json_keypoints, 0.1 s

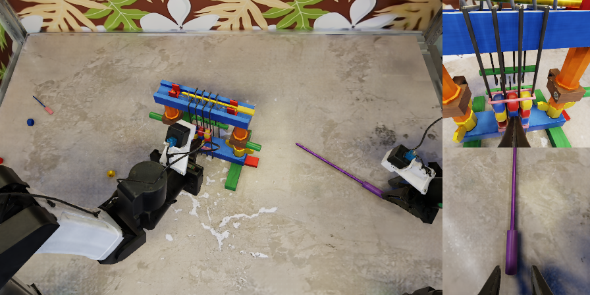R 263 -349 34, 37 46 -81, 80 -60 2, 31. L 331 52 106, 86 -45 -24, -46 -89 0, 0. Camera -6 -5 720, 48 1 -88, 1 -100 -1
{"right": {"points": [219.5, -404.7, 130.3, 242.8, -333.7, 33.0, 284.2, -364.3, 34.1]}, "left": {"points": [228.1, 106.1, 134.8, 326.7, 43.4, 105.7, 335.9, 61.1, 105.7]}}

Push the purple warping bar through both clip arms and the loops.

{"right": {"points": [220.9, -397.9, 120.3, 242.8, -325.7, 23.4, 284.5, -356.8, 23.6]}, "left": {"points": [228.0, 106.0, 134.6, 326.6, 43.4, 105.5, 335.9, 61.1, 105.5]}}
